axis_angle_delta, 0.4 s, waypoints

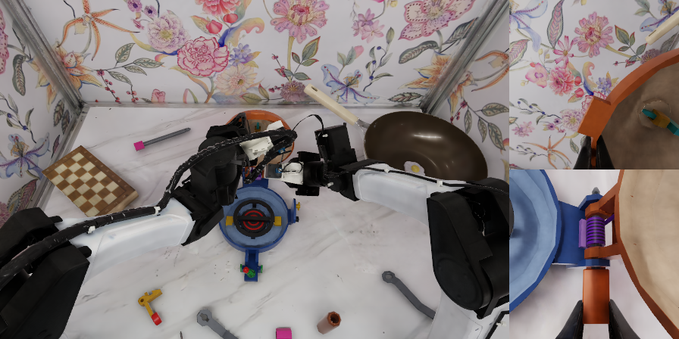R 446 -82 60, 45 55 -70, 85 -4 52, 24. L 458 27 245, 98 -19 0, -8 -40 -91, 5. Camera 8 8 696, 58 -1 -81, 0 -100 1

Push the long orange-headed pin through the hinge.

right position: 0.1 0.4 0.0; rotation: 0.43 0.48 -0.76 0.3; gripper: 0.0
left rotation: 0.66 -0.65 0.38 0.1; gripper: 0.0
